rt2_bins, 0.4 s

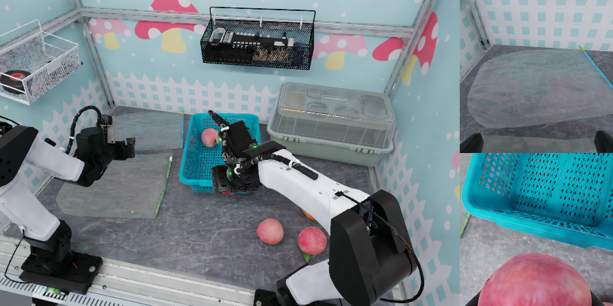R 240 -95 163, 40 36 -84, 43 -89 -17, 66. L 395 317 119, 94 15 -31, 15 -99 -1, 94. Camera -242 -194 744, 71 14 -69, 19 -98 0

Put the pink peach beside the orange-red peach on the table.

0 105 116 101 129 128 108 82 128 128 128 128 128 128 0
